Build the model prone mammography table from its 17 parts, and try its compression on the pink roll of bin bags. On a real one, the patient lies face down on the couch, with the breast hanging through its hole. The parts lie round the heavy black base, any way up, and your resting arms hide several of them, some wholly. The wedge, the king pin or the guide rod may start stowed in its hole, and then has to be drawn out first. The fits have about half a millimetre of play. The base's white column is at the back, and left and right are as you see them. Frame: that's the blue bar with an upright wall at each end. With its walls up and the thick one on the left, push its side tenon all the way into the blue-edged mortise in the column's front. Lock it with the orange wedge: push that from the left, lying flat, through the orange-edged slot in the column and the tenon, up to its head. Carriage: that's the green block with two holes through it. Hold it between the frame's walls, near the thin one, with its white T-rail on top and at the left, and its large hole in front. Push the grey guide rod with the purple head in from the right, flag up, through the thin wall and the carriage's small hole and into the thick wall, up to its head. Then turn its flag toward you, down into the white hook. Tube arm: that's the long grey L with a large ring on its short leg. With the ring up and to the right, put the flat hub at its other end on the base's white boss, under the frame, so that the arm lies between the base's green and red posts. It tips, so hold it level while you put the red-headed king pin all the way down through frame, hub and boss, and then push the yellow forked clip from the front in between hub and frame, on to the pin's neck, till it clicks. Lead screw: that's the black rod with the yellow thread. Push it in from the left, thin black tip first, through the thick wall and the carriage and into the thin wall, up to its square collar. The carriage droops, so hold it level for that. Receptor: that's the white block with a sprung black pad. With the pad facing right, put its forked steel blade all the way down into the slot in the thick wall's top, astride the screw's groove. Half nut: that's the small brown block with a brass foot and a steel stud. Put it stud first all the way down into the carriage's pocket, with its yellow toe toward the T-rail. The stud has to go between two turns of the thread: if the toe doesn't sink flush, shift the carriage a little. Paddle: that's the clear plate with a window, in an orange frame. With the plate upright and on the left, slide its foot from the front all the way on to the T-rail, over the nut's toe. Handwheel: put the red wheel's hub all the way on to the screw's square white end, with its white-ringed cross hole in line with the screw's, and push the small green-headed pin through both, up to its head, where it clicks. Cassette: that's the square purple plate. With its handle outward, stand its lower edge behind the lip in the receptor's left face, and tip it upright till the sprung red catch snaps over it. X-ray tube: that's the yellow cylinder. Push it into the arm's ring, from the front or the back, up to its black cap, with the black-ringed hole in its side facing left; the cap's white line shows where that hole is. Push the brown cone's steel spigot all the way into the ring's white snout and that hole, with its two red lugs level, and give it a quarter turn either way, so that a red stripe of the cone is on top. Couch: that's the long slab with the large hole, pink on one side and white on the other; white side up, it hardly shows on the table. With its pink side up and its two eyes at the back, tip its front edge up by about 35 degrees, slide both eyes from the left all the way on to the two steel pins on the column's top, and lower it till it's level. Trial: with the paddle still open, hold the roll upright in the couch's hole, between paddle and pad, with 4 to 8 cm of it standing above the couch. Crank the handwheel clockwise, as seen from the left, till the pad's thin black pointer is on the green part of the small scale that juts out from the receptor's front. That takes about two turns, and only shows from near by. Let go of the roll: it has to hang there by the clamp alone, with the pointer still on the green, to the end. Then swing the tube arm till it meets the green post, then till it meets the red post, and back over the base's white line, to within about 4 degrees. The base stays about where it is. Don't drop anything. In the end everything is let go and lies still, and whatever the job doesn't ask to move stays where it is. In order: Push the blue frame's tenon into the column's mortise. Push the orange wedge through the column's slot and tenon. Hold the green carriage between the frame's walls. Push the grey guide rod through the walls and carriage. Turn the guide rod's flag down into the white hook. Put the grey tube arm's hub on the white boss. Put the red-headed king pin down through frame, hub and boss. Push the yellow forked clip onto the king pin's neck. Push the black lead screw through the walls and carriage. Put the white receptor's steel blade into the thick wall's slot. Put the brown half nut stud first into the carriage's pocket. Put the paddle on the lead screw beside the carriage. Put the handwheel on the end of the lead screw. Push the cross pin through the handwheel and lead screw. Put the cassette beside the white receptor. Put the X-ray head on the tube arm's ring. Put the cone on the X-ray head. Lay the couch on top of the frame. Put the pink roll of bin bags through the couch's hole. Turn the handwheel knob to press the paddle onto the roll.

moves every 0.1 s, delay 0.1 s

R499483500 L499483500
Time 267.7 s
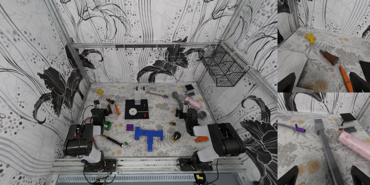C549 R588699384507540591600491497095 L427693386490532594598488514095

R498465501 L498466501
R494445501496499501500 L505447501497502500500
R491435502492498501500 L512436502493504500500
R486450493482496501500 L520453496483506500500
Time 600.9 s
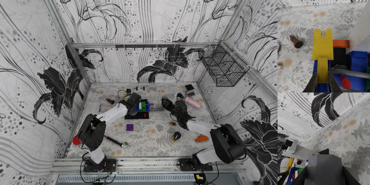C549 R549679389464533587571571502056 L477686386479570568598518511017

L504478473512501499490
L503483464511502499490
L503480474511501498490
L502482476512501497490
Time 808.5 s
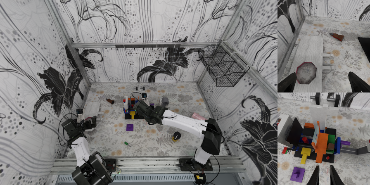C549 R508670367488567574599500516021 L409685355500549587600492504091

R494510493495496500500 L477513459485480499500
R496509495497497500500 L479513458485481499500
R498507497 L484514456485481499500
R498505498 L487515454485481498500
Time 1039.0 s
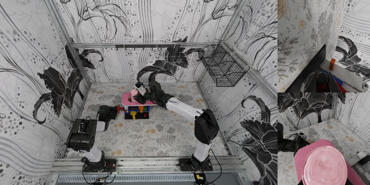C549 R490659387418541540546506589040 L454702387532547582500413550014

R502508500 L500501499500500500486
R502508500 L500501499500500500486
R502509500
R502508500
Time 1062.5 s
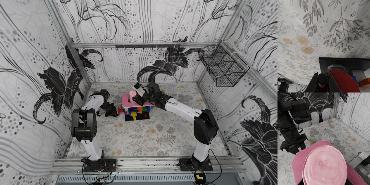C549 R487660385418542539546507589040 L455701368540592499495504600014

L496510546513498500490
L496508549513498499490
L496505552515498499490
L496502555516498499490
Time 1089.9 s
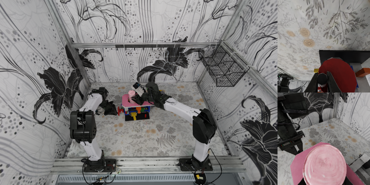C549 R486660385418542539546507589040 L455694368542591500494502600014

L495521491493499504490
L495521491492499504490
L495521491492499504490
L495520491492499504490
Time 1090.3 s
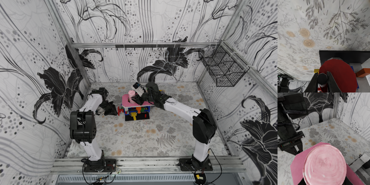C549 R486660385418542539546507589040 L456694368542591501494502600014

L495519492493499504490
L495520492493499504490
L495519492493499504490
L495519492493499504490
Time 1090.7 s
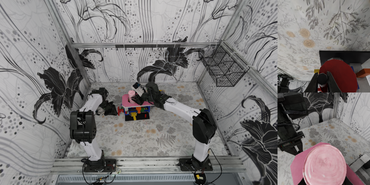C549 R486660385418542539546507589040 L455694368542591501494502600014

L495518492493499504490
L495519492493499504490
L495519492493499504490
L495518492493499504490
L495518492493499504490
L495518492493499504490
L495518492493499504490
L495518492493499504490
L495518492493499504490
L500500500500500500490
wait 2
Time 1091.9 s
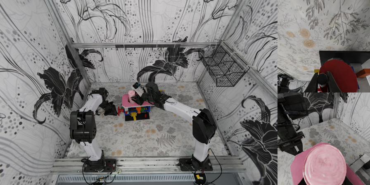C549 R486660385418542539546507589040 L456694368542591501494502600014

L500503499
L500504499
L500504499
L498513494494500503490
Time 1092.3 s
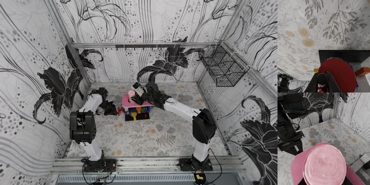C549 R486660385418542539546507589040 L456694368542591502494501600014

L497520489490500505490
L497521489490500505490
R499500500 L496525492491500505490
L495529496493500505490
L495531500495500505490
L495531504497500505490
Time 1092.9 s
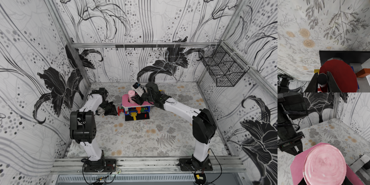C549 R486660385418542539546507589040 L456695368542591501494502600014

L495530507498500505490
L494529510499499505490
L494529513500499505490
L494528515501499505490
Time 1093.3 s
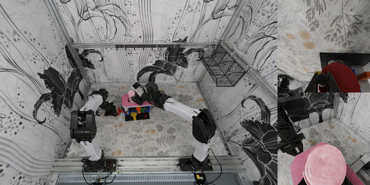C549 R485660385418542539546507589040 L456697367542591500494503600014

L494528518502499504490
L494527518502499504490
L494526518503499504490
L494525518503499505490
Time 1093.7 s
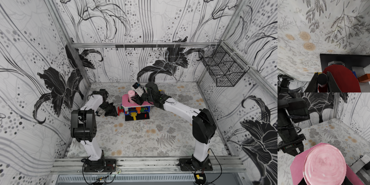C549 R485660385418542539546507589040 L455698368543590499494504600014

L494524518503499505490
L494524518503499505490
L494524518503499505490
L494521518504499505490
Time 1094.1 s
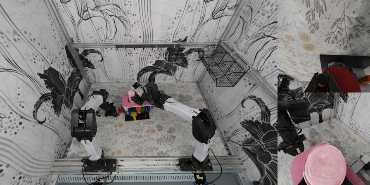C549 R485660385418542539546507589040 L455699368543590498494506600014

L495515516505499505490
L496509513505499504490
L496507511504499504490
L496505510503500504490
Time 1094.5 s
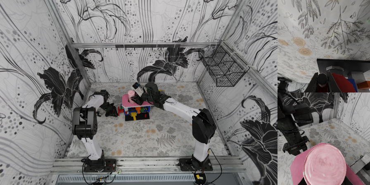C549 R485660385418542539546507589040 L455703370542591498494505600014

L496503508503500503490
L496502506502500503490
L497501505502500503490
L497501505502500502490
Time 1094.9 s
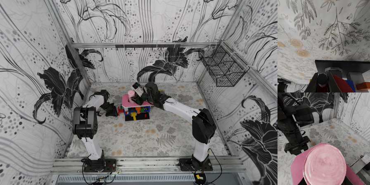C549 R485661385418542539546507589040 L455704371541591499494503600014

L497501505
L497501504
L497500504
L497500504
L497500504
L498500503
L498500503
L498500503
L498500502
L498500502
L498500501
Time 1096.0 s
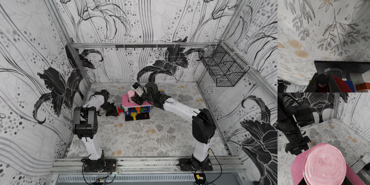C549 R485660385418542539546507589040 L455704371540591500494503600014

L498500501
L498500501
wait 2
R500500500 L498503510502500501490
L497505517504500501490
L497507522505500501490
L498505526506500500490
L498504528508499500490
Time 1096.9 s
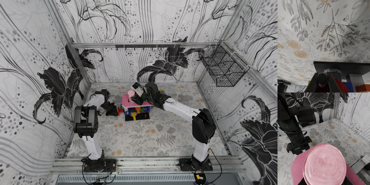C549 R485660385418542539546507589040 L455704372540592498494505600014

L498503528509499500490
R500500500 L498502530510499500490
R499500501 L498500532511499500490
L498499533511499499490
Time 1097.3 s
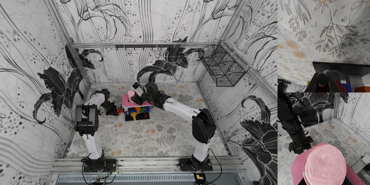C549 R485660385418541539546507589040 L455705373540592496494507600014

L499497534512499499490
L499496536512499499490
L499495538513499499490
L499495537514499499490
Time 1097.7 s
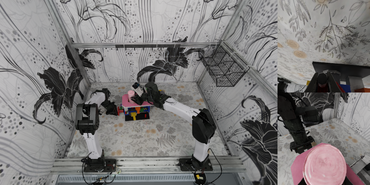C549 R485660385418542539546507589040 L455705374540592493494510599014

L499494533514499498490
L499494532514499498490
L500494532514499498490
L500494532514499498490
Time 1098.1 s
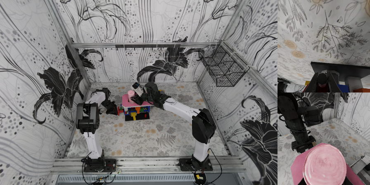C549 R485660385418542539545507589040 L455705375540592493494509599014

L500494531514499498490
L500494531514499498490
L499494531514499498490
L500494531514499498490
L499494531514499498490
L500494531514499498490
L500494531514499498490
L500494530513499498490
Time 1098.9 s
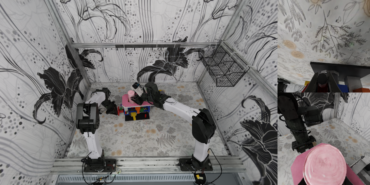C549 R485660385418542539545507589040 L455705375540592494495509599014

L500494530513499498490
L499494529513499498490
L500494529513499498490
L500494529513499498490
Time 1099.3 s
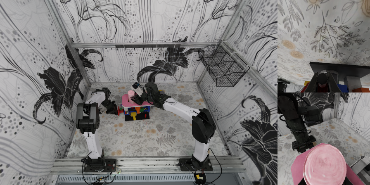C549 R485660385418542539545507589039 L455705376540592494495509599014

L500494528513499498490
L500494528513499498490
L500494528513499498490
L500494528513499498490
L500494528513499498490
L500494528513499498490
L500494528513499498490
L500494528512499498490
L500494528512499498490
L500494528512499498490
L500494527513499498490
L500494527512499498490
L500494527512499498490
L500494527512499498490
L500494527512499498490
L500494527512499498490
L500494527512499498490
L500494527512499498490
L500500500500500500490
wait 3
L500496512506499499490
L500494520510499498490
L500491526513499498490
L499490530515498497490
R499500500 L500487532514499497490
L500484534514499497490
L500484534514499497490
L501482531512499496490
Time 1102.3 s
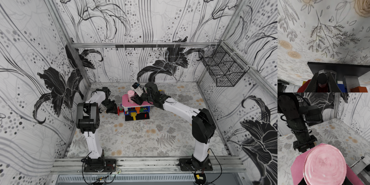C549 R485660385418542539545507589039 L455705378539592496495507600014

L501481528511499496490
L501480528511499496490
L502477527511498495490
L502475525511498495490
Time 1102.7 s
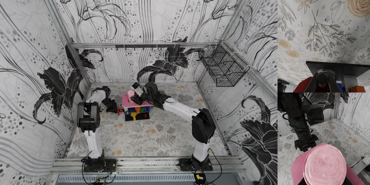C549 R485660385418541539545507589039 L454704379538592495495508600014

L502474524510498495490
L503477520509499495490
L503479518509498494490
L503479517509498494490
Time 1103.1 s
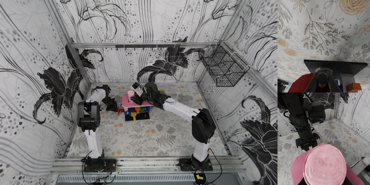C549 R484660385418541539545507589039 L454703381538592496495507600014

L503479517509498494490
L503479517509498494490
L503479517509498494490
L503480516509499494490
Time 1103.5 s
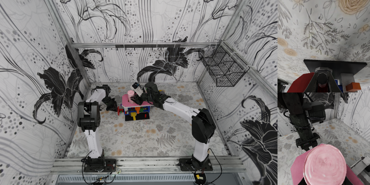C549 R484660385418541539545507589039 L454702381538592496495506600014

L503483514508499494490
L503486512507498495490
L503487511507499496490
L502488510507499497490
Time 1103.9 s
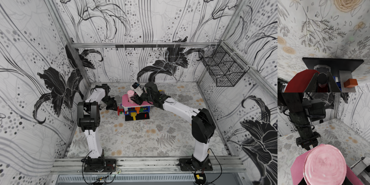C549 R484660385418541539545507589039 L454701382540592497495505600014

L502489510507499497490
L502489510507499498490
L502490509506499498490
L502491509505499498490
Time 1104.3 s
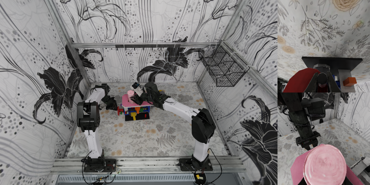C549 R484660385418541539545507589039 L454700383540592498495504600014

L502492509505499498490
L502492509505499498490
L502492509505499498490
L502492509505499498490
L502492508505499498490
L502492509505499498490
L502492509505499498490
L502492509505500498490
L502492509505500498490
R500500500 L503486507504499497490
L504481506503499497490
L504480505503499497490
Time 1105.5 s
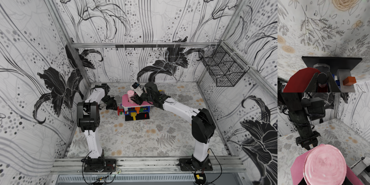C549 R484660385418541539545507589039 L454700383540592499495504600014

L505480502502499497490
R499500500 L506482498501500497490
L506481497500500497490
L506481494499500497490
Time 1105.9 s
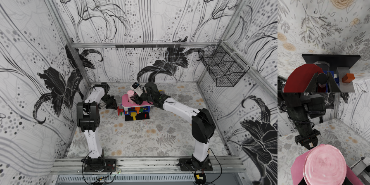C549 R484660385418542539545507589039 L454698383540592499495504600014

L506481491498500497490
L506482489498500497490
L506482488498500497490
L506484488498500497490
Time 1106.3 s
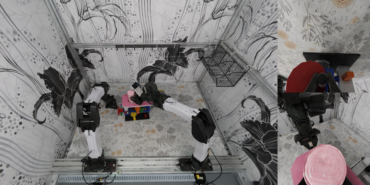C549 R484660385418542539546507589039 L454696383540592498494504600014

L506485488497500497490
L506486489497500497490
L506487489497500497490
L506487489497500497490
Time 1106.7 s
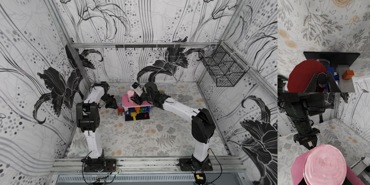C549 R484660385418542539546507589039 L454695383540592498494504600014

L506488489497500497490
L506488489498500497490
L506490490498500497490
L506493491498500497490
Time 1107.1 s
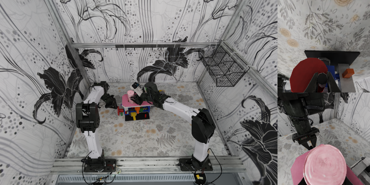C549 R484660385418542539546507589039 L454694382540592498494504600014

L505498495498500497490
L505500496498500497490
L505501497498500498490
L505501498
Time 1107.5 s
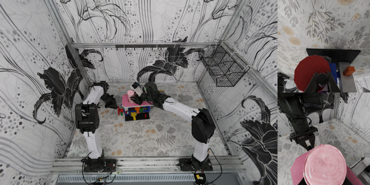C549 R484660386418542539546507589039 L454692381541591498494505600014

L504501498
L504501498
L504501498
L504501498
L504501498
L504501498
L504501498
L504501499
L504501499
L503501499
L503501499
L502501499
L502501499
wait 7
R500501500500500500528
R500501500500500500528
R500501500500500500524
R501504499
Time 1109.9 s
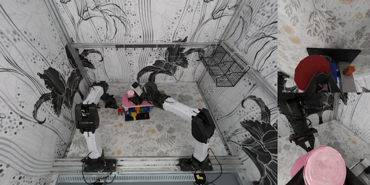C549 R484659386417540540546506589065 L455692381542591498493505600014

R501505498
R501505498
R514499495
R528493493497501499500
R541489497494503500500
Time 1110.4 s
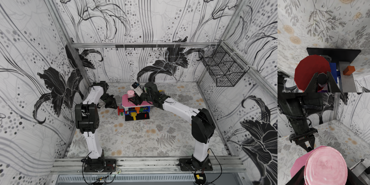C549 R484659386417540540546506589066 L455692381542591498493505600014

R549477503494506503500
R541472506496506504500
R540479506493506505500
R541487505490506505500
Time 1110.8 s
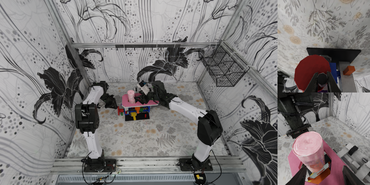C549 R495659387419543541550511586066 L455692381542591498493505600014

R543491505488506505500
R548488507487508506505
R548485506487509507505
R546485503487508507500
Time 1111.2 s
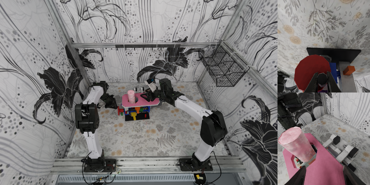C549 R507659391421544542555522581068 L455691381542591498493505600014

R546487502486508508500
R547488500486509509500
R543490498487508508500
R543491496487509509500
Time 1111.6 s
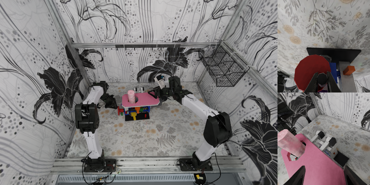C549 R523657396423544546562537569070 L455691381542591498493505600014

R543492496487509510500
R538493494488508509500
R538497494488510509500
R538500493488511510500
